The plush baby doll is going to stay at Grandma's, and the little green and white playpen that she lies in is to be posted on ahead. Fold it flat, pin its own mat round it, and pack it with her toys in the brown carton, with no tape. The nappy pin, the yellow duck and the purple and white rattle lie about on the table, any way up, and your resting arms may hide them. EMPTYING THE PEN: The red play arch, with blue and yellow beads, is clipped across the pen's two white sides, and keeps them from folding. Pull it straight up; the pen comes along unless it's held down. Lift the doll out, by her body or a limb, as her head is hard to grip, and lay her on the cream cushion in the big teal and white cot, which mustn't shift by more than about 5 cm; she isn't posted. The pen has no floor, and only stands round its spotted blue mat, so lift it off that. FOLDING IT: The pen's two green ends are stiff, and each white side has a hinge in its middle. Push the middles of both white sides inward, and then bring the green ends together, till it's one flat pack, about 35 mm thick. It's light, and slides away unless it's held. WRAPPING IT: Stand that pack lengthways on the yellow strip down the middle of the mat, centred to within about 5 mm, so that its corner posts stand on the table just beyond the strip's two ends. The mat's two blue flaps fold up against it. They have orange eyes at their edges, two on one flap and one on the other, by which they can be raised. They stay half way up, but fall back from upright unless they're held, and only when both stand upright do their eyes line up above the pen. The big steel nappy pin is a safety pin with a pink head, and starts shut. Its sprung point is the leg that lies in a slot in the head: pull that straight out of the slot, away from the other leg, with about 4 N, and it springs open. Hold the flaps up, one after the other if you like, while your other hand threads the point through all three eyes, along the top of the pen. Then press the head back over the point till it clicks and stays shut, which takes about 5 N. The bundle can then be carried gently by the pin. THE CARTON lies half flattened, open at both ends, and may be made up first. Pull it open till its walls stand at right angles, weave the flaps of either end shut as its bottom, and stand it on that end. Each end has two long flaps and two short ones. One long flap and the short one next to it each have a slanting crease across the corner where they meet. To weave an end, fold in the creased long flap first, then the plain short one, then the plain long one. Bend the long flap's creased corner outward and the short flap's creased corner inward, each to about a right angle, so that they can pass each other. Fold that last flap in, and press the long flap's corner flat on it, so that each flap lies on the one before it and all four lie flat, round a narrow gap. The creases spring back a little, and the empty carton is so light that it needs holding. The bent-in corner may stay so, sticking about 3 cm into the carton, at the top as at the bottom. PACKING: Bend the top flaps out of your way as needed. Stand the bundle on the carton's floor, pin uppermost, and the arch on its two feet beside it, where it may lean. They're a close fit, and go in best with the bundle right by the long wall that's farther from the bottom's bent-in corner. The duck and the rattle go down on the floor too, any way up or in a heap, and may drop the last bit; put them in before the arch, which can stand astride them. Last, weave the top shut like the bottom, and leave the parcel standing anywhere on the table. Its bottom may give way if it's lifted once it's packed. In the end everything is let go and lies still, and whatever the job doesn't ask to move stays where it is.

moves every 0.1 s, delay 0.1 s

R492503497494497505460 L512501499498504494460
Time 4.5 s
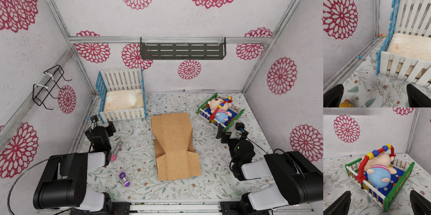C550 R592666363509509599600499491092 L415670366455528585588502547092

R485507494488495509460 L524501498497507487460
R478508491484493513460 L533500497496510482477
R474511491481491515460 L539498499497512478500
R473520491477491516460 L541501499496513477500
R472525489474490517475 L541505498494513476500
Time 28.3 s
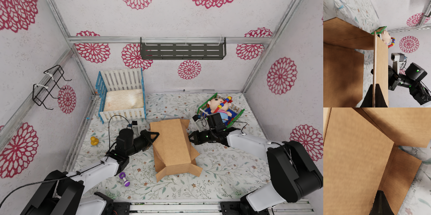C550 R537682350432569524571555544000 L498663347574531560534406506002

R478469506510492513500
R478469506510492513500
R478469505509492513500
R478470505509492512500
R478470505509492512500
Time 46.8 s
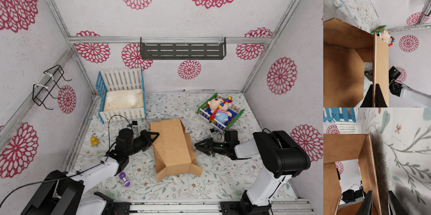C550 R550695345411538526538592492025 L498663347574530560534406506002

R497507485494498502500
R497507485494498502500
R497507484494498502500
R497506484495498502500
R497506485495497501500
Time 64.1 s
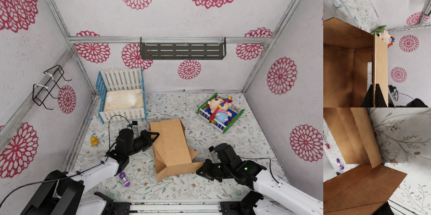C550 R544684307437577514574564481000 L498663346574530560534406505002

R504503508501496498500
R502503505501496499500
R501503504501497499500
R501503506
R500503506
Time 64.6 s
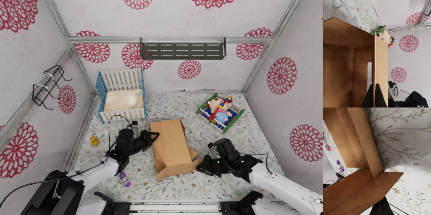C550 R545684312437577512575564482000 L498663346574530560534406505002

R501503506
R501503507
R502503505
R502502502
R502502500
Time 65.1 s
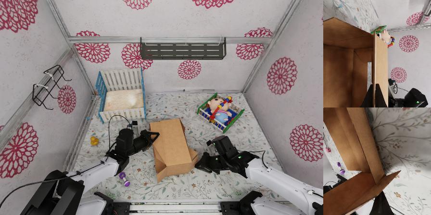C550 R544684314437577512575564482000 L498663347574530560534406505002

R502502499
R502502499
R502502499
R502502499
R503502499
R503502499
R502502499
R502502499
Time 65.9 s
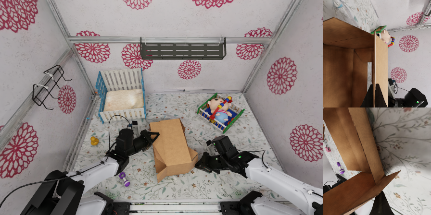C550 R544684315437577512575564483000 L498663347574530560534406505002

R502502499
R502502499
R502502499
R502502499
R502502499
R502502499
R502502499
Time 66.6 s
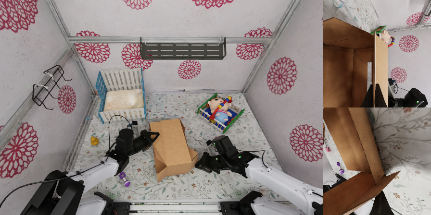C550 R544684315437577512575564484000 L498663347574530560534406505002

R501502498
R501502498
R501502498
R501502498
R501502498
R501502498
R501502498
R501502498
R515500498501502499500
R528498499503503499500
R529493504509507500500
R521490505513508500500
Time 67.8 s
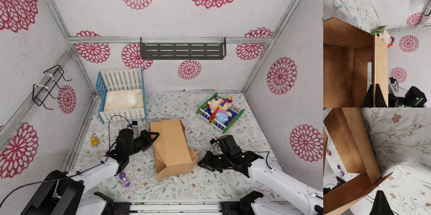C550 R549683317438577518575564482000 L498663347574530560534406505002

R512489507516509500500
R511487513517512499500
R512486519518515500500
R511485521519517500500
R512484523520518501500
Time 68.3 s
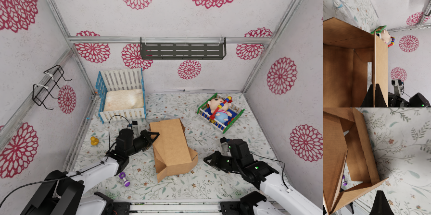C550 R555678321442570541573567487000 L498663347574530560534406505002

R512483524520518501500
R497486519516515501500
R481489512511511501500
R477492507507507502500
R485495508504508503500
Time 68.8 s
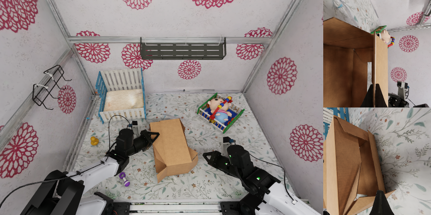C550 R552673324448561559572569493000 L498663347574530560534406505002

R491494510504509503500
R489492508504507504500
R485494506504505504500
R484496508504505504500
R485498509504505504500
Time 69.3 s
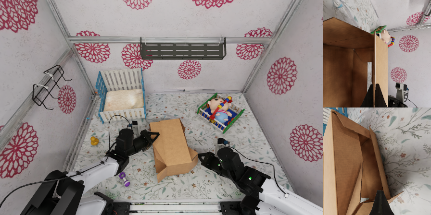C550 R548675324451562562573568490000 L498663347574530560534406505002

R485498509504503505500
R486497508503502505500
R490495506503502505500
R491496504503502505500
R491497504503502504500
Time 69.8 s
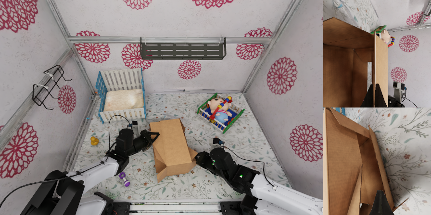C550 R544678326453562563573567488000 L498663347574530560534406505002

R490500504502501504500
R490502504502501503500
R492501503502501503500
R494500500501501503500
R495499499501500504500
